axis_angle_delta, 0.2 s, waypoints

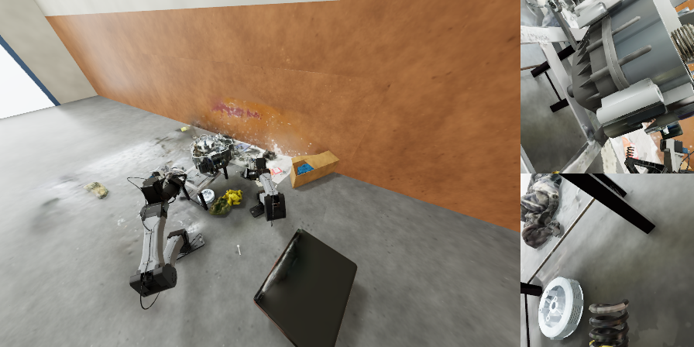R 220 -216 156, 74 47 -48, 2 -73 -69, 17. L 206 131 316, 73 -65 -23, -22 -54 81, 59. Camera -491 77 903, 61 -38 -69, -52 -85 0

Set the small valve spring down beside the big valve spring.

right position: -2.4 4.2 1.9; rotation: 0.53 -0.38 0.76 12.3; gripper: 0.0
left position: -2.1 -2.5 -0.1; rotation: -0.43 -0.39 -0.81 10.0; gripper: 6.0
